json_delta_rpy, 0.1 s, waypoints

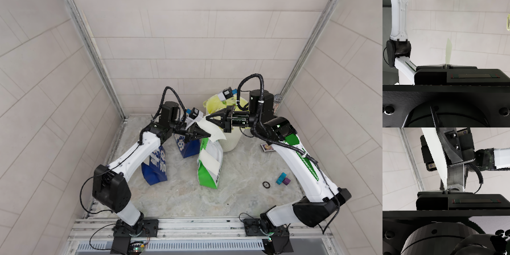R 295 -20 464, 28 93 -24, -90 34 28, 0. L 280 -22 379, -21 -97 -11, 98 -20 -7, 0. Camera -131 56 899, 65 -1 -76, -1 -100 1

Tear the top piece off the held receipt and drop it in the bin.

{"right": {"position": {"x": -2.4, "y": -3.9, "z": 21.2}, "rotation": {"roll": 1.1, "pitch": -0.5, "yaw": 0.0}}, "left": {"position": {"x": 4.4, "y": 0.6, "z": -0.2}, "rotation": {"roll": -0.6, "pitch": -2.3, "yaw": 0.9}}}
